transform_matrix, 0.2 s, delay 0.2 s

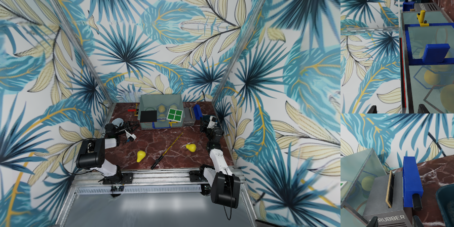R 349 -332 217, 98 11 -19, 5 -94 -33, 36. L 340 188 200, 43 -90 0, 3 1 -100, 44. Camera -105 -34 923, 60 -4 -80, -3 -100 3
right matrix: 0.213 0.048 0.976 0.349 -0.310 -0.944 0.114 -0.332 0.927 -0.326 -0.186 0.217; gripper: 0.036
left matrix: -0.900 0.028 0.434 0.340 -0.434 0.010 -0.901 0.188 -0.030 -1.000 0.003 0.200; gripper: 0.044

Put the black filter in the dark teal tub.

right matrix: 0.538 -0.010 0.843 0.354 -0.120 -0.991 0.065 -0.305 0.834 -0.136 -0.534 0.209
left matrix: -0.905 0.004 0.425 0.338 -0.425 0.001 -0.905 0.190 -0.004 -1.000 0.001 0.199
